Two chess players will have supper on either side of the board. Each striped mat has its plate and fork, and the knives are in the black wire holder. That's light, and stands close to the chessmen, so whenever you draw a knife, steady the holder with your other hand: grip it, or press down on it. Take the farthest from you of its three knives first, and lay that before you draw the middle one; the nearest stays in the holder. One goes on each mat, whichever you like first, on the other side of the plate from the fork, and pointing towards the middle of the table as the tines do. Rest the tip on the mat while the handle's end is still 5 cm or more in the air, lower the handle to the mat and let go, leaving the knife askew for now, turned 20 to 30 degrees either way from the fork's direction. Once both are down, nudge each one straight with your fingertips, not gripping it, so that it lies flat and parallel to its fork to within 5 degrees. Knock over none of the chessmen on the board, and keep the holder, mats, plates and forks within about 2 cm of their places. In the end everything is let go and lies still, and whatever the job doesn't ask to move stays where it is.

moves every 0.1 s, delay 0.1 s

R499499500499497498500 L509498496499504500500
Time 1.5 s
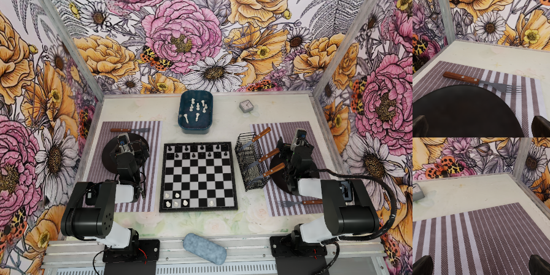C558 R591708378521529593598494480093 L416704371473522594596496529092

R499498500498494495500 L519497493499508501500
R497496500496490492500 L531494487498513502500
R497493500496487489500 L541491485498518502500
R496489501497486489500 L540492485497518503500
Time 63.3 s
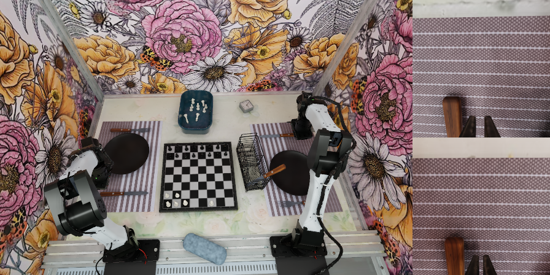C558 R607728389520598503510501401023 L388723330476597496496504600021

R500439463495500499540 L507448494505500498540
R501442466497500499524 L509458490502500497524
R501456476499500498512 L509477490500500496513
R500470483 L508490492499500496500
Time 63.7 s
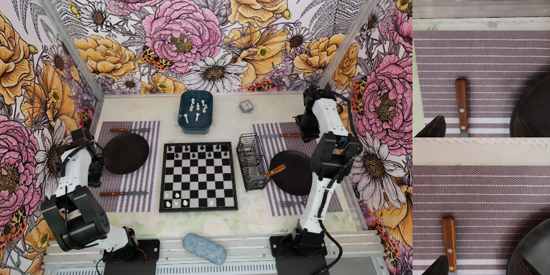C558 R608715381520598499510497401064 L389708328475597499496501600063

R500479488 L507496496501500497500
R500482491 L506496500502501498500
R500482492 L505496502503501498500
R501482492 L505496503504501498500
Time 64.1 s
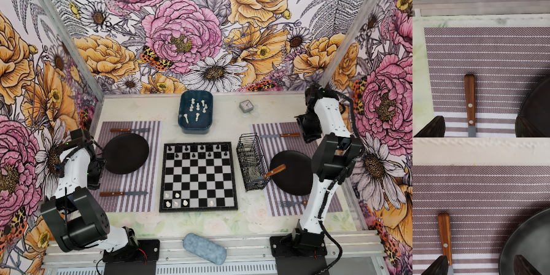C558 R607714380520598498510496401064 L390708327476597497496502600063

R501483494 L504496503504500498500
R501486495 L503497502
R501494497 L501499502
hold
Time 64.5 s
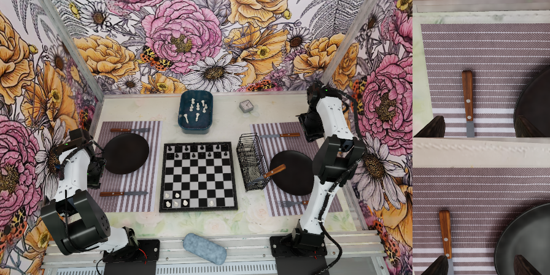C558 R608709379521598500510498401064 L390707328477597500496499600063

R500503500
R500503501
R500503501
R500503500
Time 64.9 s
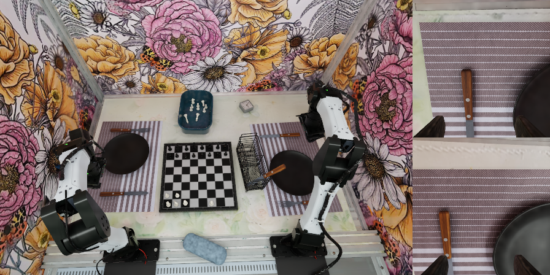C558 R608709378522598500510498401064 L391707328478597500496499600063

R500503500
R500503500
R500503500
R499503501
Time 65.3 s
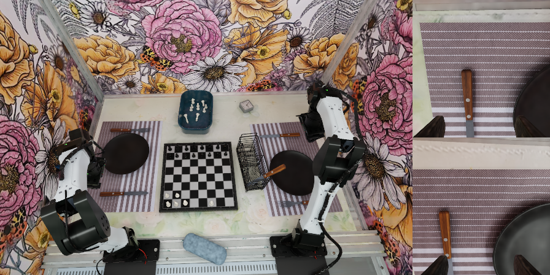C558 R608709378522598500510498401064 L391707328478597500496499600063

R499503500
R500503501
R500503500
R500503500
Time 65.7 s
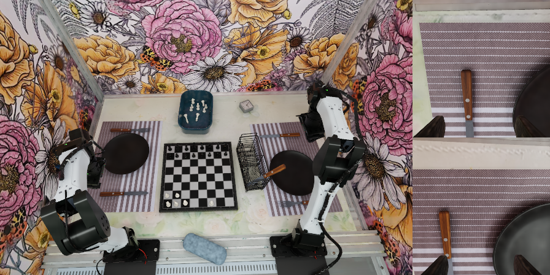C558 R608709378522598500510498401064 L390707328478597500496499600063

R500503501
R500503500
R500503500
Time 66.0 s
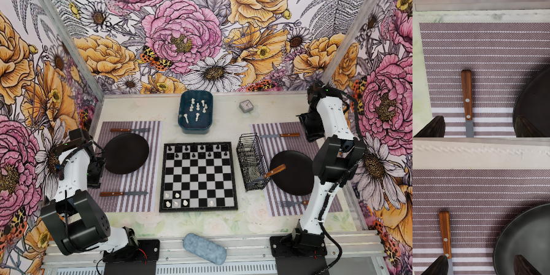C558 R608709378522598500510498401064 L390707328478597500496499600063

R500502500
R500502500
R500503500
R500502500
done
